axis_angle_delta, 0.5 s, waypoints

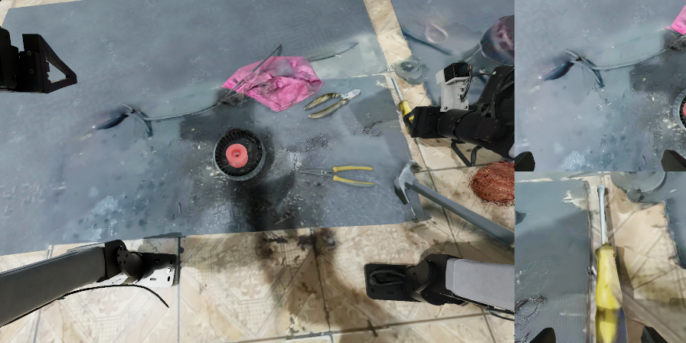R 374 -361 63, 64 6 -77, 8 -100 -1, 62. L 275 351 305, 48 -1 -88, 1 -100 2, 92. Camera 41 2 569, 34 6 -94, 5 -100 -4

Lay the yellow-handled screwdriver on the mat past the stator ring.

right position: 1.2 -0.4 1.4; rotation: -0.08 -1.00 0.04 4.6; gripper: 6.3
left position: 0.0 0.0 0.0
